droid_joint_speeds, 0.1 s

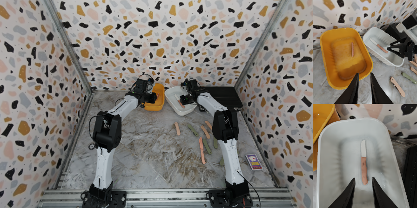R joints 15 141 123 -37 -3 -3, 591 -144 68, 54 19 -82, 32 -95 -1, 37. L joints -19 126 105 -22 15 -5, 549 67 148, 59 -48 -65, -44 -86 24, 26. Camera -126 67 871, 65 -1 -76, -1 -100 1

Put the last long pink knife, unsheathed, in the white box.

[0.03, -1.02, -1.31, 0.47, 0.05, 0.26, 0.48, 0.16, -0.42, -0.30, -0.86, 0.91, -0.13, 0.72]
